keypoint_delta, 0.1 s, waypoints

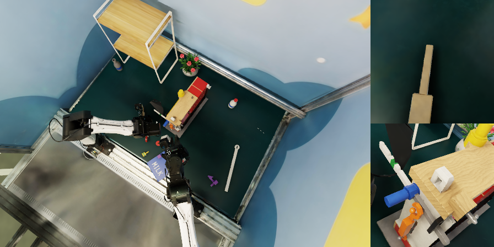R -47 782 94, -10 43 90, 92 -31 25, 19. L -237 988 249, -9 77 63, 99 -3 17, 34. Camera 1007, 1 98 21, 100 -1 0

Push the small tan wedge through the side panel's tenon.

R499499500506499501498502498 L493504501503498504494496504
